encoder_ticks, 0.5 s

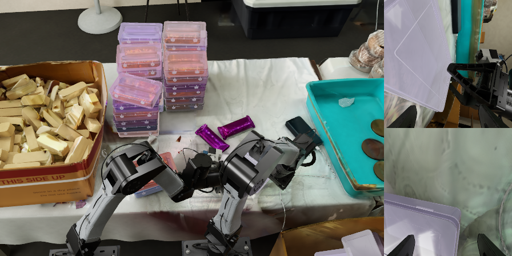R joints -50 98 55 -37 -21 -6, 247 -404 42, 37 11 -92, -61 -72 -33, 72. L joints -60 128 59 53 14 -84, 238 -304 66, 25 -93 -27, 4 -27 96, 71. Camera -433 -86 1138, 63 -5 -77, -7 -100 1
1475,3163,2671,1626,1811,1975,72,1361,3507,2724,2649,2204,1092,71

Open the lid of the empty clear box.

1311,3201,2750,1477,1652,1802,58,1381,3465,2723,2648,2255,1099,70
